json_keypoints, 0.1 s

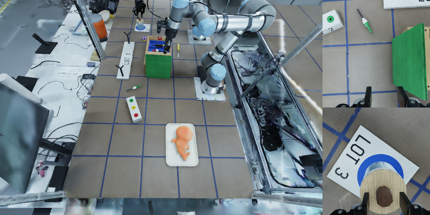R 684 -521 121, 1 0 -100, 82 57 1, 44. L 413 325 371, 22 0 -98, -3 -100 -1, 40. Camera 455 1131 1014, -2 -48 -87, -100 -1 3
{"right": {"points": [682.8, -520.9, 241.3, 657.3, -538.8, 121.1, 709.9, -502.6, 121.5]}, "left": {"points": [387.2, 324.8, 488.0, 412.2, 294.6, 370.7, 414.3, 354.5, 371.1]}}

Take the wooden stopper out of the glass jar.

{"right": {"points": [682.9, -520.9, 237.0, 657.2, -538.6, 116.8, 710.3, -502.8, 117.3]}, "left": {"points": [387.3, 324.8, 488.1, 412.3, 294.6, 370.8, 414.4, 354.4, 371.1]}}
